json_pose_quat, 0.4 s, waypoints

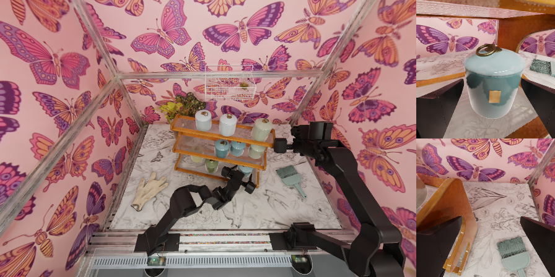R 353 -296 279, 76 3 -65, 4 -100 -1, 86. L 314 -125 67, 78 -60 -17, -61 -79 0, 86. Camera -48 69 800, 63 0 -77, -1 -100 -1
{"right": {"position": [0.353, -0.296, 0.279], "rotation": [0.012, -0.909, -0.015, -0.416], "gripper": 0.086}, "left": {"position": [0.314, -0.125, 0.067], "rotation": [0.207, 0.723, -0.244, 0.612], "gripper": 0.086}}

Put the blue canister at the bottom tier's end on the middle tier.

{"right": {"rotation": [0.011, -0.909, -0.015, -0.417]}, "left": {"position": [0.321, -0.130, 0.068], "rotation": [0.205, 0.724, -0.242, 0.612], "gripper": 0.085}}
